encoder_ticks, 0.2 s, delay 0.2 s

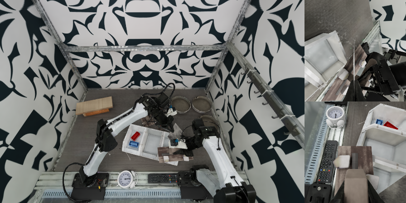R joints 4 56 46 -80 -45 -91, 117 -176 170, -5 70 -71, 100 8 0, 28. L joints -54 130 132 -71 41 -28, 217 -169 208, -36 -61 -70, -39 -59 71, 2. Camera -121 -54 897, 63 0 -78, -1 -100 0
2096,2689,2576,1136,1536,1018,28,1436,3528,3546,1244,2513,1728,2

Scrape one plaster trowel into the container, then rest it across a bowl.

2086,2694,2579,1148,1528,1014,0,1423,3537,3502,1297,2513,1761,0
